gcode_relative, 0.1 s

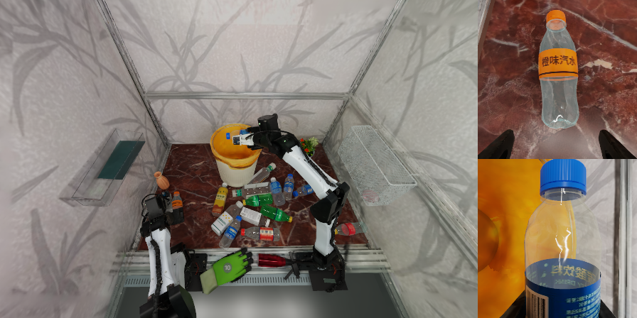R 475 16 342, 73 48 -48, 53 4 85, 46. L 187 374 97, 50 12 -86, 21 -98 -1, 76. Camera -122 68 888, 64 -1 -77, -1 -100 1

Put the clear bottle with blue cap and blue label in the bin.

T1 G91 G1 X3.6 Y3.7 Z-3.1 A0.0 B-0.2 C-0.1 S40.5
T2 G91 G1 X-0.8 Y0.3 Z0.1 A-0.1 B0.1 C0.5 S76.0
